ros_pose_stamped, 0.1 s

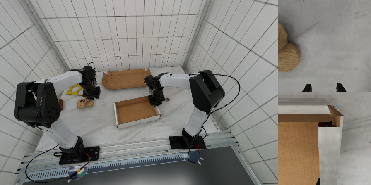R 252 -161 43, -1 -1 -100, 14 -99 1, 8. L 332 246 87, 16 -3 -99, 2 -100 3, 29. Camera -164 -1 675, 66 -7 -75, -11 -99 0
right_pose: {position: {x: 0.2525, y: -0.1614, z: 0.0428}, orientation: {x: 0.997, y: 0.071, z: -0.003, w: 0.005}}
right_gripper: {position: 0.0082}
left_pose: {position: {x: 0.3315, y: 0.2459, z: 0.0870}, orientation: {x: 0.996, y: 0.011, z: 0.082, w: 0.016}}
left_gripper: {position: 0.0290}

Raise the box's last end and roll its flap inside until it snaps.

right_pose: {position: {x: 0.2460, y: -0.1592, z: 0.0594}, orientation: {x: 0.998, y: 0.063, z: 0.000, w: 0.005}}
right_gripper: {position: 0.0000}
left_pose: {position: {x: 0.3583, y: 0.2707, z: 0.0915}, orientation: {x: 0.994, y: -0.017, z: 0.109, w: 0.008}}
left_gripper: {position: 0.0296}
